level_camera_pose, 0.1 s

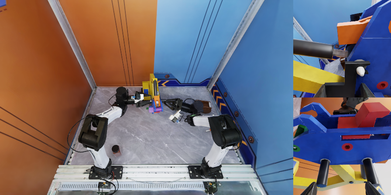R 130 623 490, -96 -16 23, 3 -89 -46, 64. L 19 602 498, 100 0 5, 4 50 -87, 47. Camera 874, 0 76 65, 100 0 0
R533656372404484523503411454064 L505651375600500505504550413047

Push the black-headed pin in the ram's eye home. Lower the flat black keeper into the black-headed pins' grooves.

R534654371405482524504413450064 L502650375600500506505549413052
